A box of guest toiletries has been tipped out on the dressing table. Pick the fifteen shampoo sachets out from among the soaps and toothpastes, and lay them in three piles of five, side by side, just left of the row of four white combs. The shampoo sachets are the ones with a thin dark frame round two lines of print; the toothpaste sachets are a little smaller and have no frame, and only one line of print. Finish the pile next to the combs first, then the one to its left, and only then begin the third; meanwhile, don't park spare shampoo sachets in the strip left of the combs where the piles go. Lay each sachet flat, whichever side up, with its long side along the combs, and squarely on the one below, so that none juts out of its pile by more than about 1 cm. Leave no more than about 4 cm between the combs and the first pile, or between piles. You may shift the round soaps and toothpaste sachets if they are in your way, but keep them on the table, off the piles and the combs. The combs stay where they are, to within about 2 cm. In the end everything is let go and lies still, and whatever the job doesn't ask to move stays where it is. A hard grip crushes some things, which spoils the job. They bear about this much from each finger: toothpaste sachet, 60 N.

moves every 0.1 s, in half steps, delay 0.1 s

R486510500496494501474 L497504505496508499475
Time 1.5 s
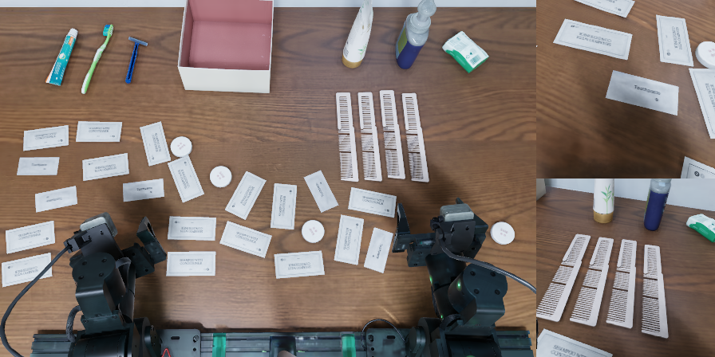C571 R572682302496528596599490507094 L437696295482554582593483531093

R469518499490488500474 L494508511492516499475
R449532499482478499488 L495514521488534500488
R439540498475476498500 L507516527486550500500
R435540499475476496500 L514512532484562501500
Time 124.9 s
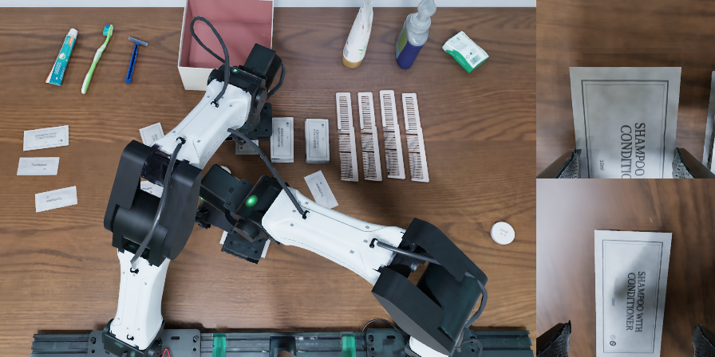C571 R493710294485599503532502595061 L493713349499598518600501501046

L494528491
L494528491
L494526491
L496528490
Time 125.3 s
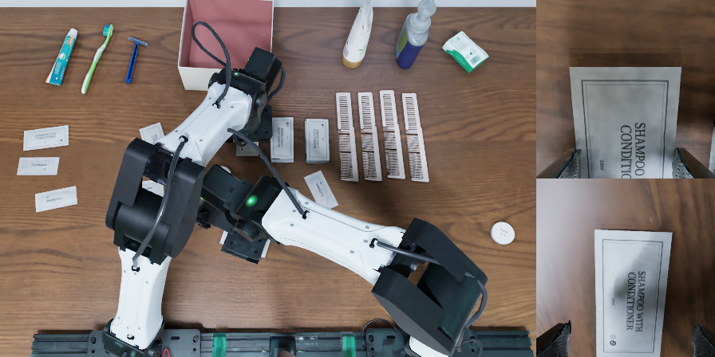C571 R493710294486599503532502595061 L493716349499598518600501501046

L494524491
L494518491
L496514490
L497512492
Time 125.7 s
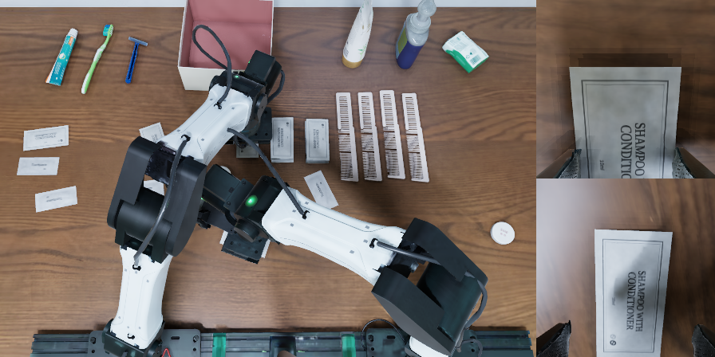C571 R493710294486599503532502595061 L493717348499598518600501501046

L497512492
L496512490
L497510492
L497504496
hold
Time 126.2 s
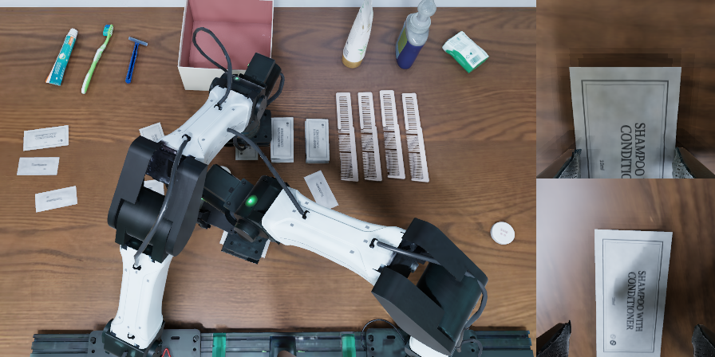C571 R493710294486599503532502595061 L492719348498599517600501501046

hold
hold
L503460508509500494519
L507418515519500491519
L506408513515500491511
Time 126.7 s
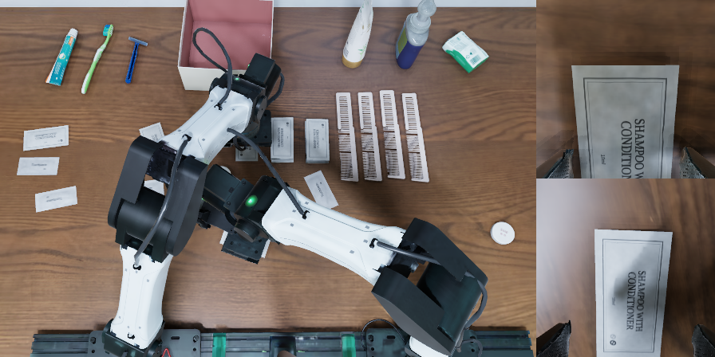C571 R493710294486599503532502595061 L492719347498599517600501501064

L504400511513500494500
L488410510508494497500
L474418515508490497500
L450430519510486496500
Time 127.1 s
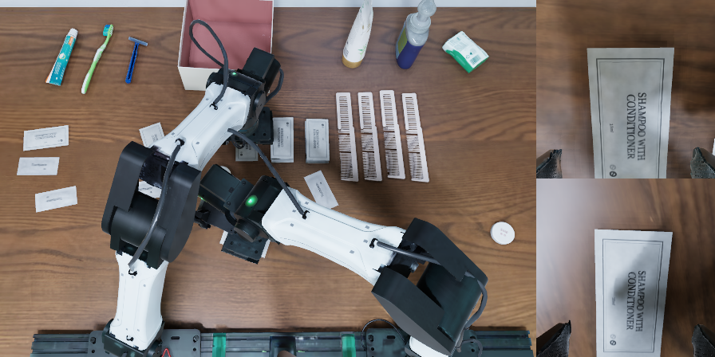C571 R493710294486599503532502595061 L491713345497599514600502501064

L431438524511484496500
L412448521511482496500
L406462510508482499500
L408468508508484499500
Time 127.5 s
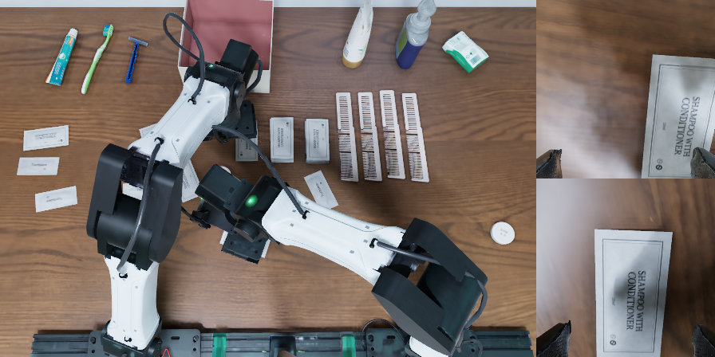C571 R493710294486599503532502595061 L479710347496599514599502511064

L411466511510486498500
L411460511512488498500
L411458511514488498500
L411462511514488500500
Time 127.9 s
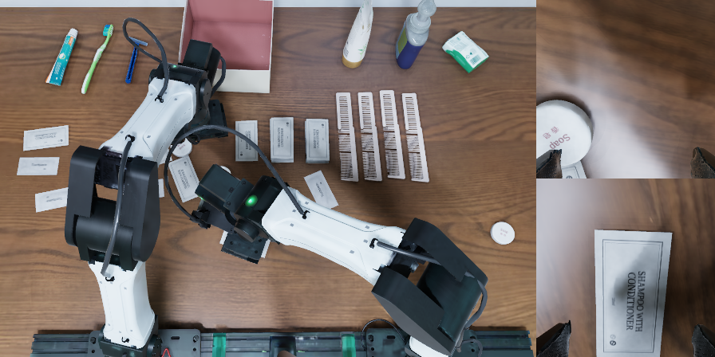C571 R493710294485599503532502595061 L465711347494599515598503519064

L411466511512488500500
L412474509512488500500
L414480509512488500500
L440474506510492500500
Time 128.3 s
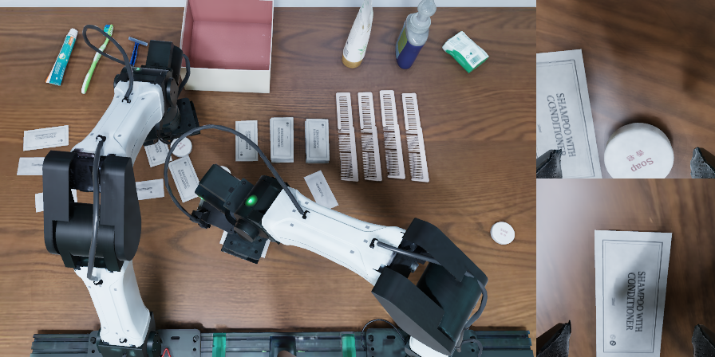C571 R493710294485599503532502595061 L451712348493598516596503527064

L452480506510494500500
L459486509512494500500
L465486506510494498500
L470486505508494499500
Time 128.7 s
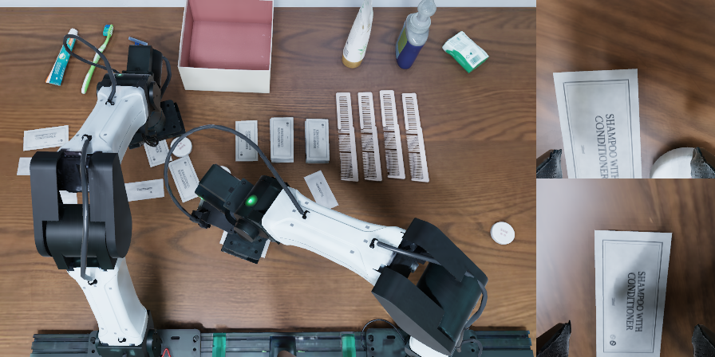C571 R493710294485599503532502595061 L445715348492598517595503530064

L477488508508496499500
L483486507508496499500
L486484502506498499500
L488482502
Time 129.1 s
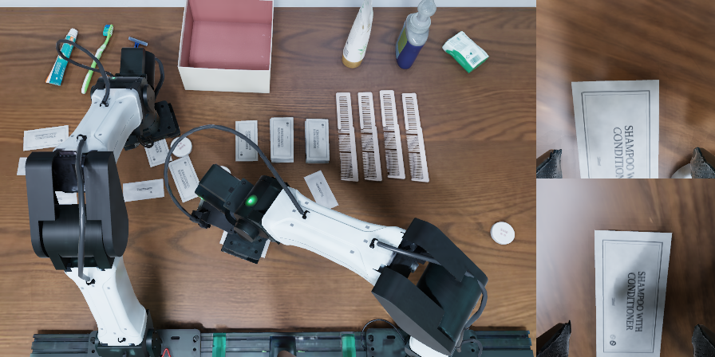C571 R493710294485599503532502595061 L443716348492598518595502531064

L489480504506498499500
L489480506506498499500
L489480506506498499500
L491490506506498499500
L495500505
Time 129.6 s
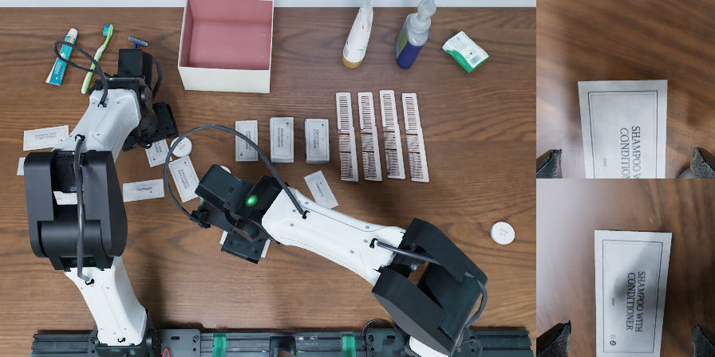C571 R493710294485599503532502595061 L442716348492598519595502532064

L498506502
L500510500
L500508500
L500512500
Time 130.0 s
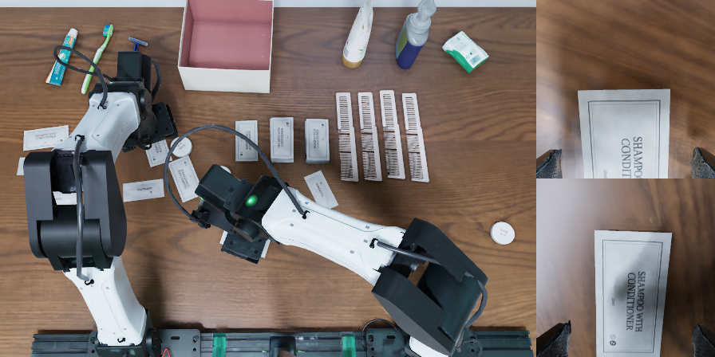C571 R493710294485599503532502595061 L442717349492598520595501532064

L500516498
L500520498
L499518496
L499514496
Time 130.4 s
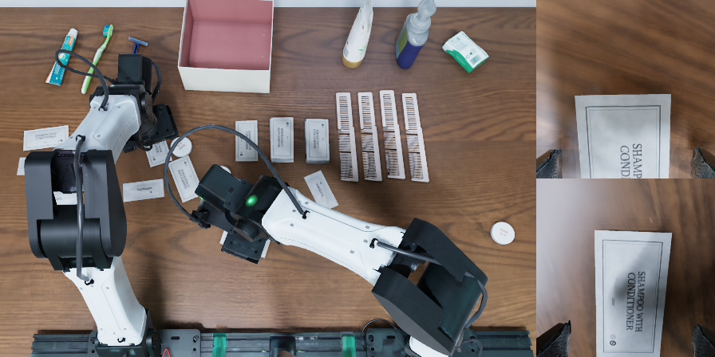C571 R493710294485599503532502595061 L442718349492597522595501532064

L499512496
L499512496
L499512496
L499512496
L499512496
L499512496
L500508498
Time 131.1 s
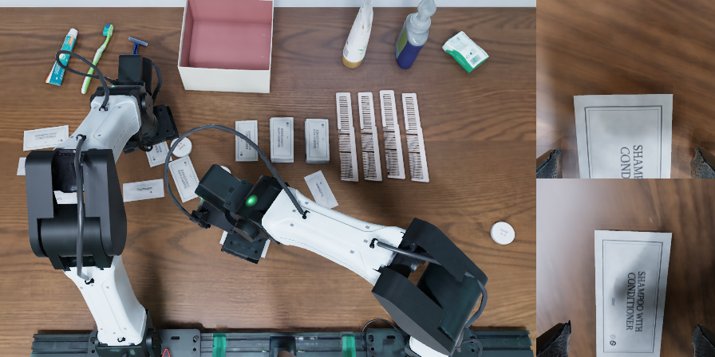C571 R493710294485599503532502595062 L442719349492597521595501532064

hold
hold
hold
hold
L500500500500500500477
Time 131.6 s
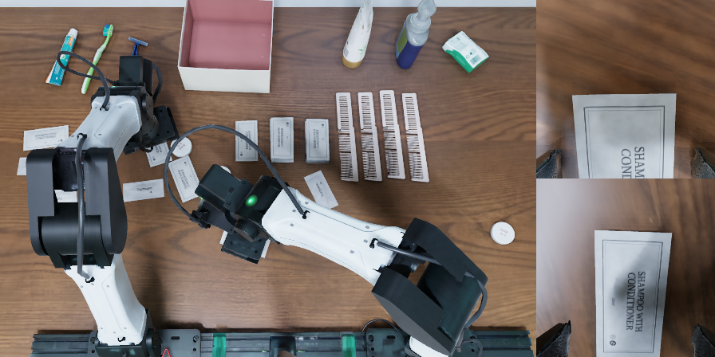C571 R493710294485599503532502595062 L442720349492598521595501532064

L500500500500500500477
L500500500500500500489
L500500500500500500495
L500500500500500500495
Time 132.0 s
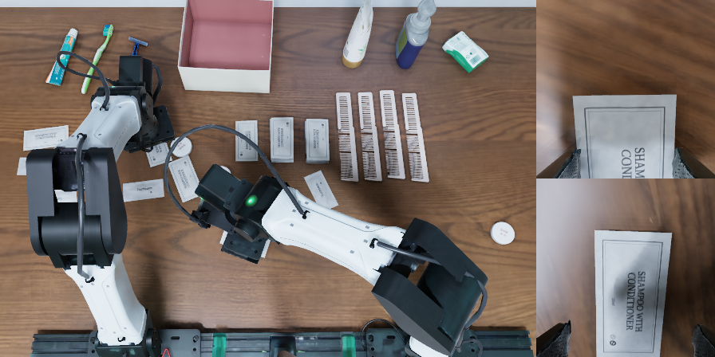C571 R493710294485599503532502595062 L442720349492598521595501532046

L500500500500500500495
R500518500 L499470508508500501505
R498534500 L500442514516500501500
R500546498500502500500 L499422520520500501500
R512558490497502494500 L499414516518500501500
R520566484494502491500 L500414510512502500500
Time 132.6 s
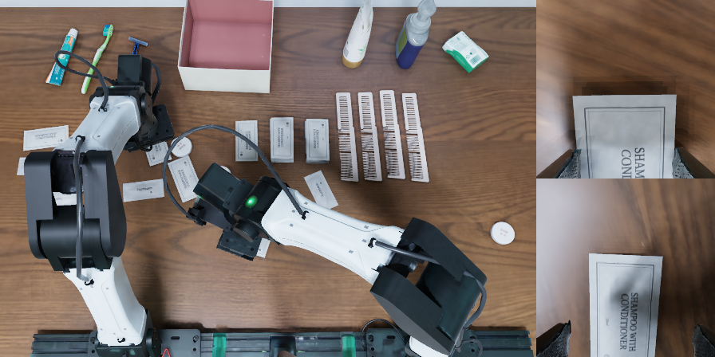C571 R490711295481598506532500595062 L442716349492597524595500532046

R520560486492502491500 L505420505504506501500
R518552489494502491500 L509416515504510501500
R518542489494502491500 L528416524508512501500
R518536489495502493500 L549422526510514500500
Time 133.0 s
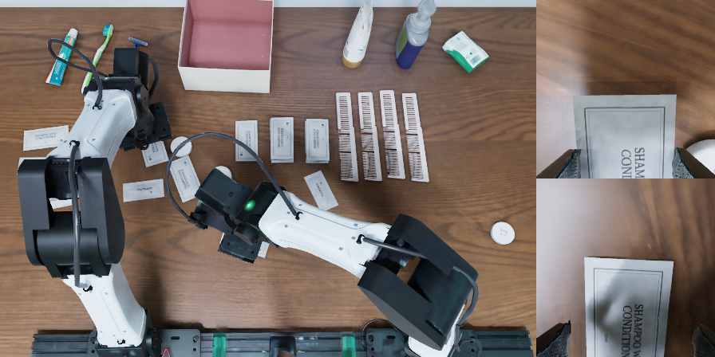C571 R490715295482598505531501595062 L442712346492598517595502530046

R518532489495502493500 L571436522510516500500
R518532489495502493500 L585446524510516500500
R518530489495502493500 L589454521510514500500
R518530489495502493500 L587460522512512498500
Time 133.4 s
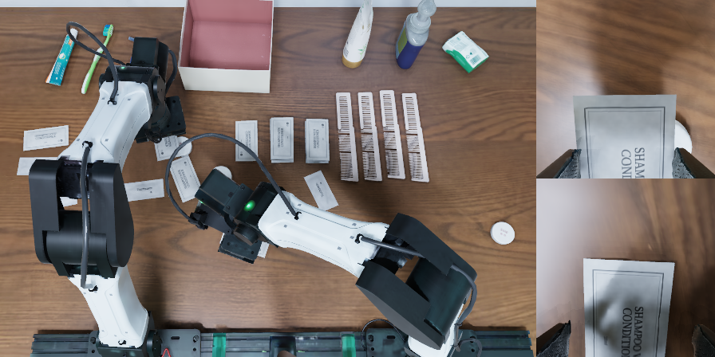C571 R490716295482598505531501595062 L452707347494598517598502522046

R516524489495502493500 L584468518510510498500
R509514494 L586474518508508499500
R504504499 L586478518506508499500
L588482515506508499500
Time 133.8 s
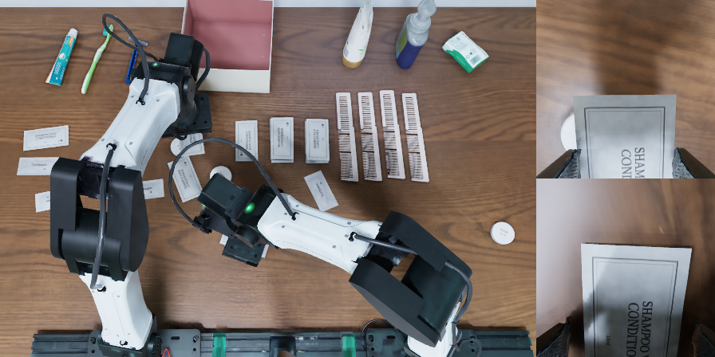C571 R492719294485599503532502595062 L467705349497598520599501512046

L586484514506508501500
L586484514506508501500
L584490514506508501500
L582496514506508501500
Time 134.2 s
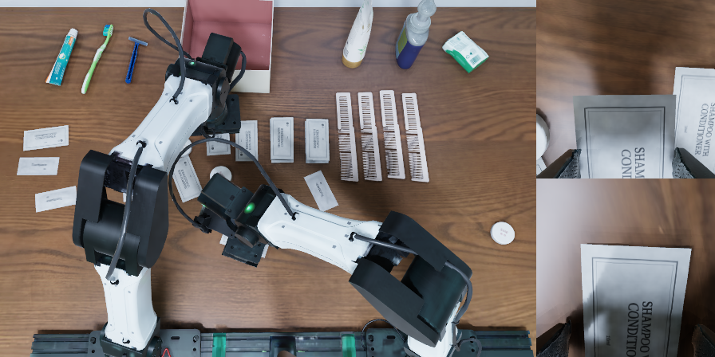C571 R492719294485599503532502595062 L481706349499598519600500505046

L569504515506506501500
L557508513506506501500
L537500514506502501500
L527494518508500501500
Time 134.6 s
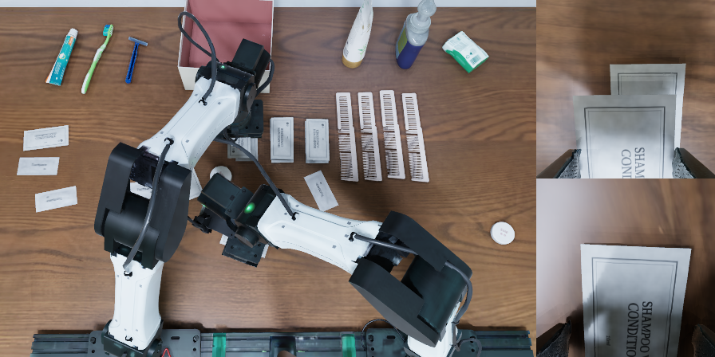C571 R492719294485599503532502595062 L489711348499598517600501500046

L524492520510500500500
L521488519510500500500
L517486515510500500500
L515484514508500501500
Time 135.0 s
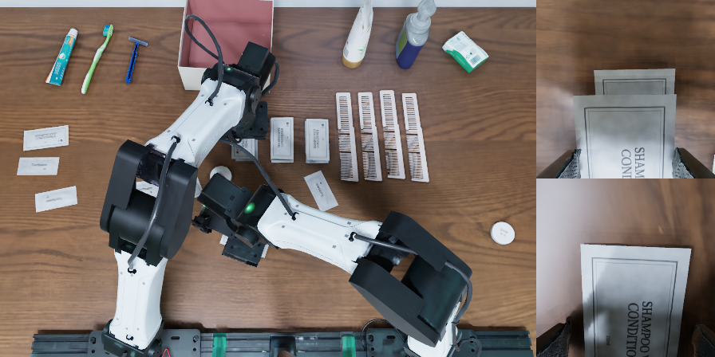C571 R492719294485599503532502595062 L491712349500598519600500499046

L512482512508500501500
L512484510506498501500
L512484510507500503500
L510494510506498501500
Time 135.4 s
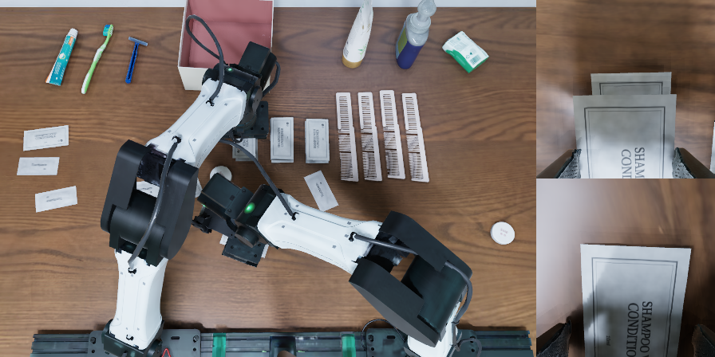C571 R492719294485599503532502595062 L491712350500598519600500499046

L505506507
L501518504
L498524498
L495528493
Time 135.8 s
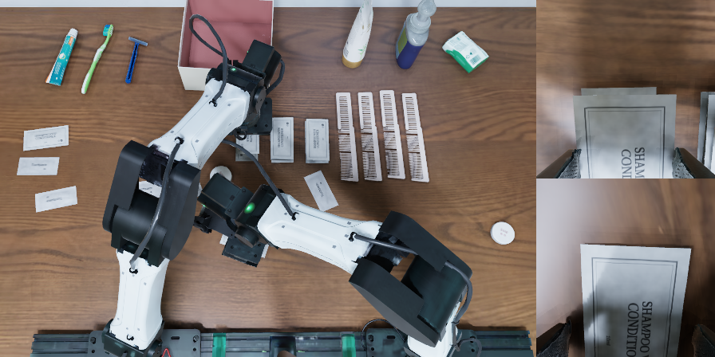C571 R492719294485599503532502595062 L493712352500597524600500500046

L494530489
L494534487
L493536485494500503500
L493530485494500503500
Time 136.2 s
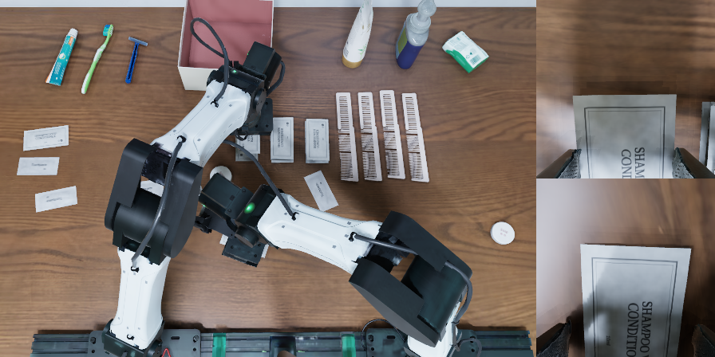C571 R492719294485599503532502595062 L493714353501597524600499500046

L493524485494500503500
L494518487
L494518487
L494518487
L494518487
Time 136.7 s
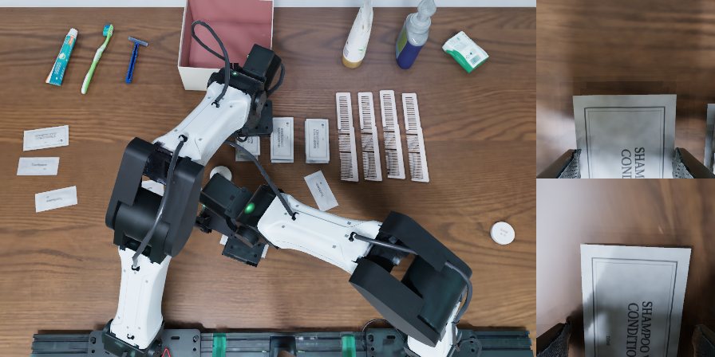C571 R492719294485599503532502595062 L493715352500597524600500500046

L494514489
L497508492
L497504496
L500500500
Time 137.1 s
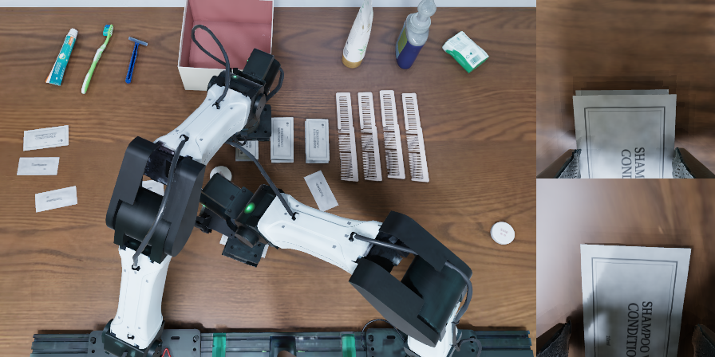C571 R492719294485599503532502595062 L492717351499598522600501500046

hold
hold
R500502500500500500479 L500498500500500500517
R500502500500500500479 L500498500500500500517
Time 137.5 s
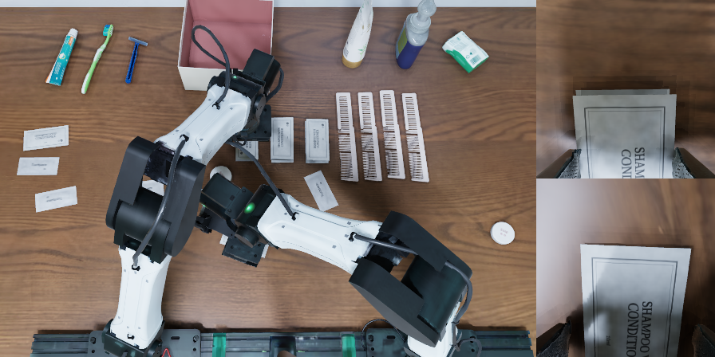C571 R492719294485599503532501595051 L492717351499598522600501500052

R500502498500500500489 L500498500500500500510
R500502498500500500494
R502502498500500500494
R502502500500500500495
R502502500500500500505 L503470506508500497500
L506440511513500494500
L507418515519500491500
L506408513515498493500
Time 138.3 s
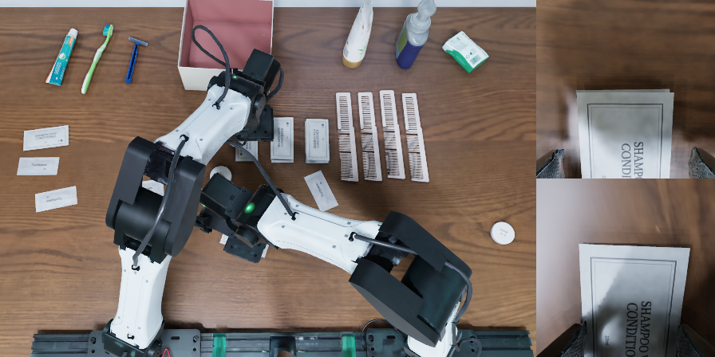C571 R492719294485599503533502595046 L492716351500597523600500500062

L503408508511496496500
R494472503505500507500 L487426506506486497500
R487444508511500514500 L473434511506478497500
R484432511511500518500 L470438515507476495500
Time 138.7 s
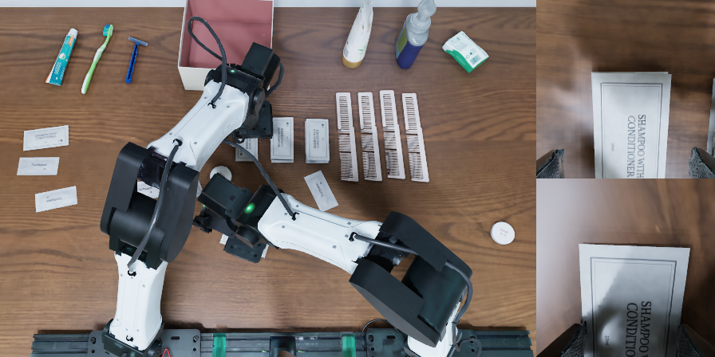C571 R493719294485599503533502594046 L491711349497598520600502503062

R484420511511502514500 L453446520509470494500
R485412509508504511500 L430454520510462496500
R486410515506520509500 L414458517508458497500
R474400527506534511500 L406466510506456499500
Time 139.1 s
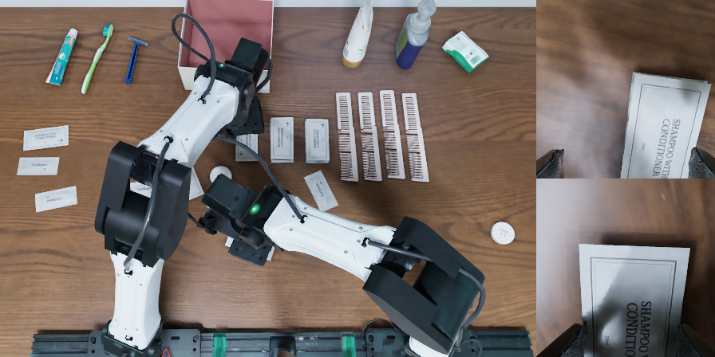C571 R496715291489599501536503593046 L483709350494598519598502519062

R471400554508546513500 L405470502504456499500
R470408574510552512500 L407470500506458499500
R475428592512554510500 L407466500506458497500
R483454602509556507500 L407462502508458497500
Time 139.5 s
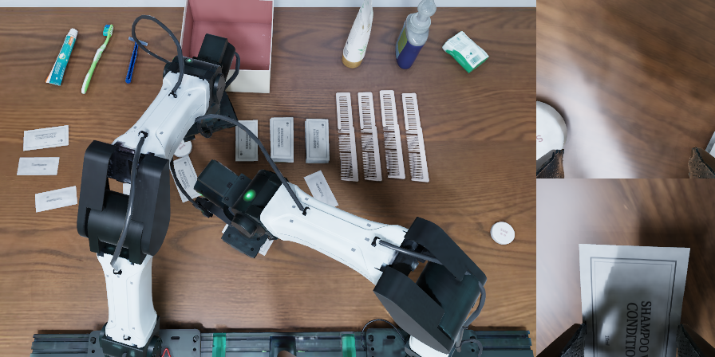C571 R494705298489599504556503583046 L468710350490598515592503539062

R490470605509554505500 L409462501508458499500
R492472605509554505500 L408466497506458499500
R490464605511554506500 L408466497506458499500
R488462608512554508500 L409468499508458499500
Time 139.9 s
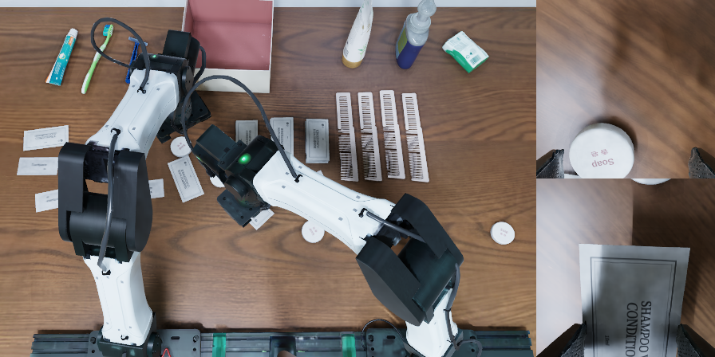C571 R494707312493600506577501564046 L454710350487598513582503558062

R488464608512554508500 L409466499508458499500
R492466607511554506500 L409466499508458499500
R492468607511554506500 L409466499506458499500
R494468607513554506500 L407466504508458501500
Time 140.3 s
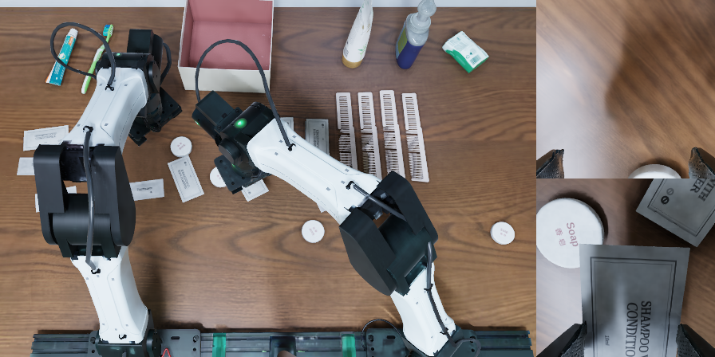C571 R494707326496600508591500542046 L440710349485599508568504574062

R494472609513554506500 L409466512510458500500
R496476606513554504500 L409470514510458500500
R496484596515550506500 L408476510506458501500
R496490586517546507500 L408486508504458501500
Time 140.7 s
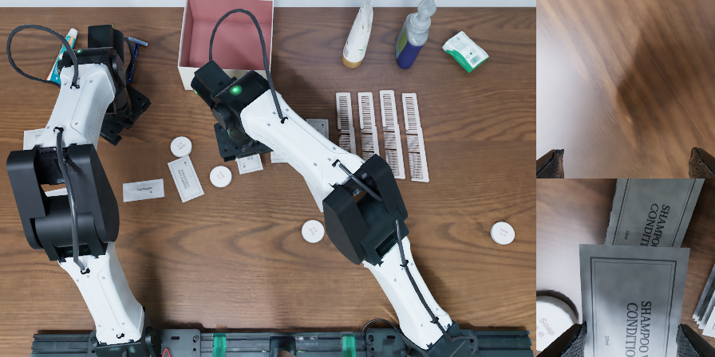C571 R493709340499599510599499516046 L427706349484598508551502586062

R499488563515536507500 L406492506502458502500
R498486549513528506500 L406490506504458499500
R500476535511518504500 L406488506504458501500
R499470529511512504500 L406488506504458501500
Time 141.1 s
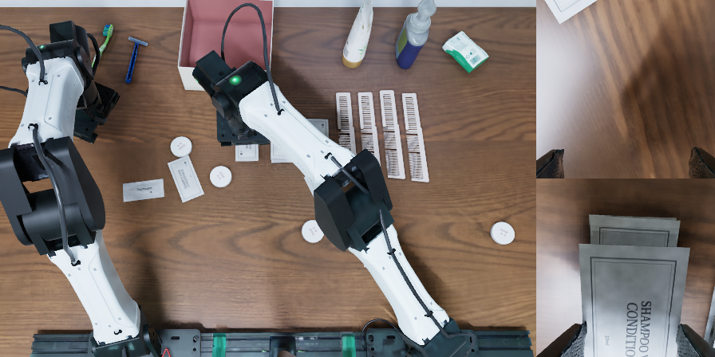C571 R493713345500599512600499501046 L413707349483598503531503595062

R498466525511506504500 L408490506504458501500
R498464525513504504500 L406494506504458501500
R500466524513504504500 L411496503504460501500
R502468522511502502500 L419498504504464501500
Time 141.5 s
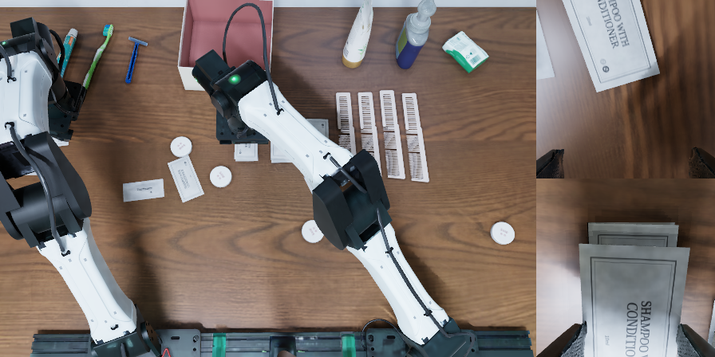C571 R493712346501599512600499499046 L399707350483598500511502599062

R501468518509502503500 L434498503504468501500
R498472514509500503500 L454494504504478501500
R499496506 L462496502504482501500
R500510502 L464498502502484502500
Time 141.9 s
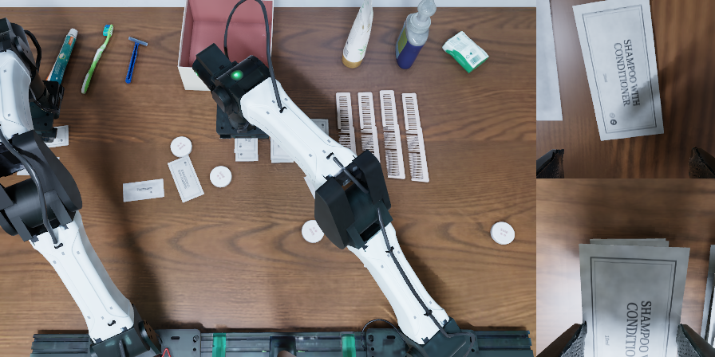C571 R493710348500599516600500498046 L392708350483598498499502600062

R500516498498500500500 L462500500502484502500
R501514496 L463502498502484502500
R501514496 L465498498502486502500
R501520496 L469498497502486502500
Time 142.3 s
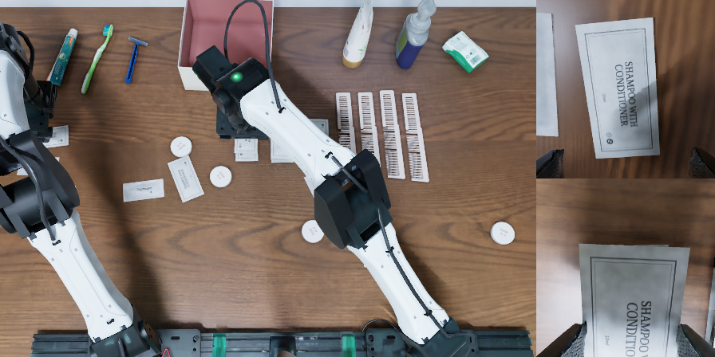C571 R493711349500599517600501498046 L389710350483599497493502600062

R503524493 L469500499502488502500
R501520494 L471502499502488502500
R501516494 L475500498502490502500
R503512491 L479496497502492502500
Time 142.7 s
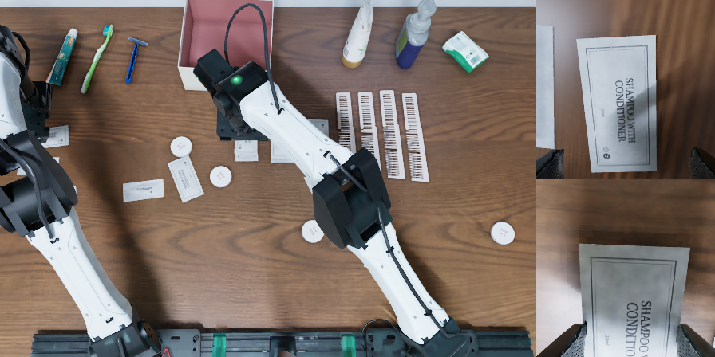C571 R493714349500599516600500498046 L387711350483599496489502599062

R501508494 L482492499502494502500
R501504494 L484492499
R501502494 L484492499
R501502494 L485494496
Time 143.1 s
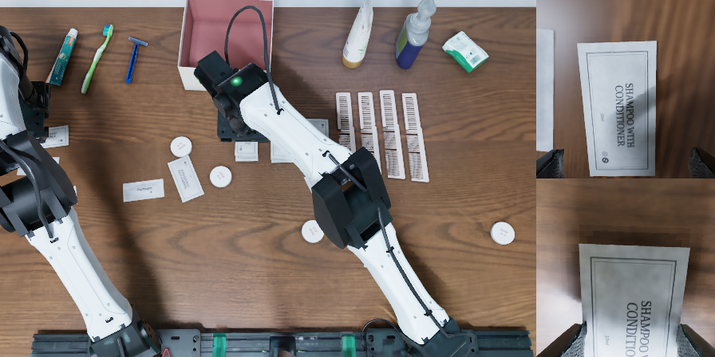C571 R493715348500599516600500498046 L386710350483599497488501599062

R501500496 L491496497
R498494498
R498492498
R498492498
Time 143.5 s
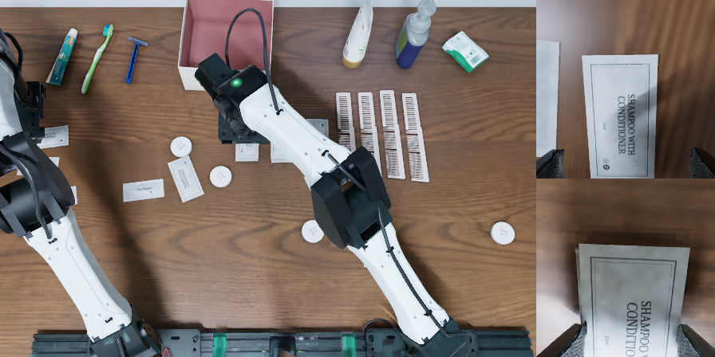C571 R494717348501599515600499498046 L385710350483598497487501599062

R498490498
R496490501
R496490501
R493448505507500507519
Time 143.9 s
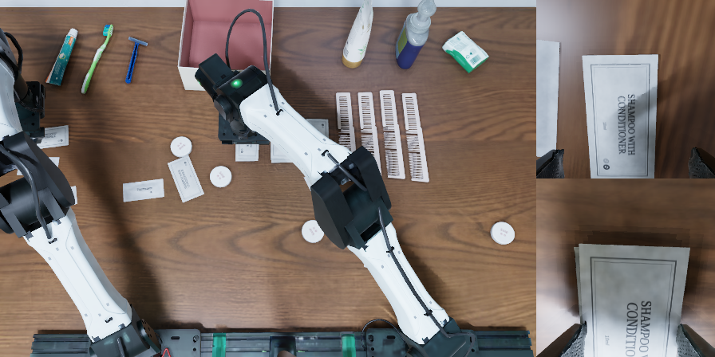C571 R494717348501599515600499498046 L385710350483598497487501599062

R488406512514500512519
R491402508514498510510
R491418506512496508500
R476456488507488503500
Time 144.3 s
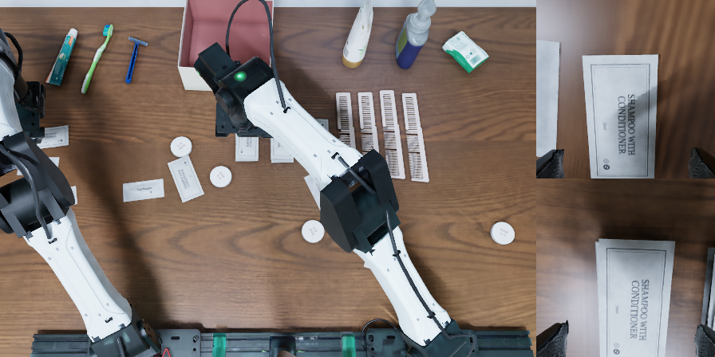C571 R493704348496598520600504498064 L385710350483598497487501599062

R458484471504480497500
R440504458501474496500
R423510444503470493500
R417514443505468495500
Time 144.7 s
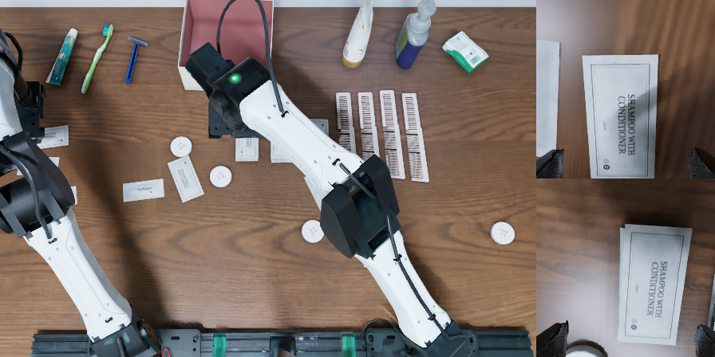C571 R487703343495598520600504506064 L385710350483598497487501599062

R422520448505470495500
R425522454507470495500
R429524453507470493500
R426532456509470494500
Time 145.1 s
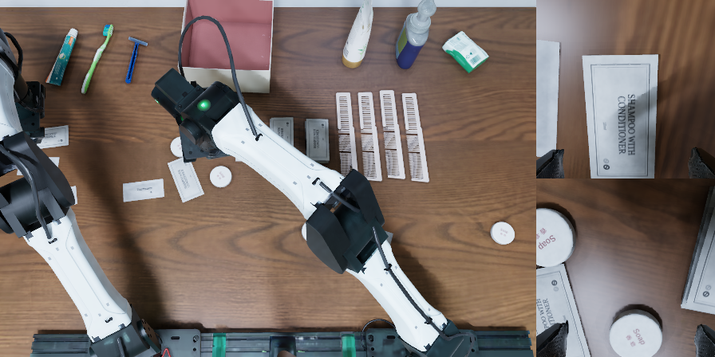C571 R475702334491597521598505521064 L385710350483598497487501599062

R426544458509470494500
R453550472505478491500
R465566475502482487500
R468574481502482486500
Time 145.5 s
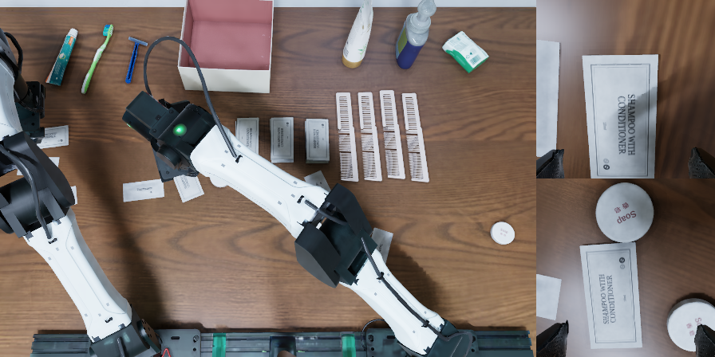C571 R465702328486596523595506532064 L385710350483598497487501599062

R476564488502486487500
R478560490504486489500
R480556491505486491500
R491554493503488491500
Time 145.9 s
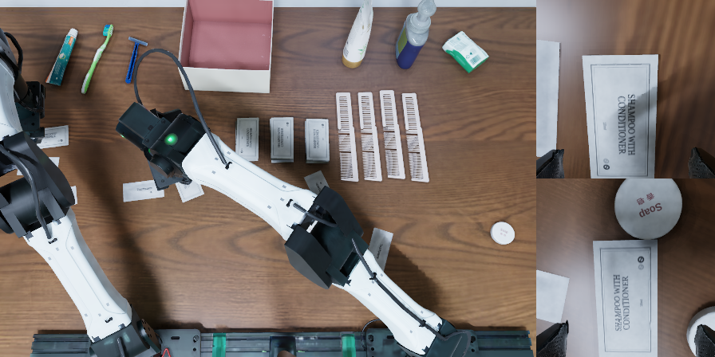C571 R461706327484596525593506536064 L385710350483598497487501599062

R502556489500490486500
R504548489500492486500
R501540492500494488500
R501540492500494488500
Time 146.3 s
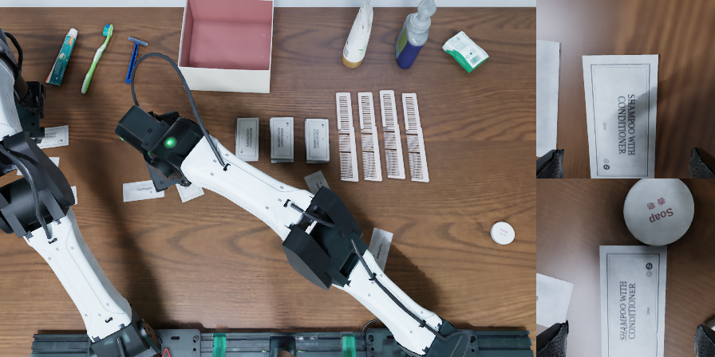C571 R461707327485596524593505537064 L385710350483598497487501599062

R501540492500494490500
R499548494500494490500
R501546496499496492500
R504544499499498494500
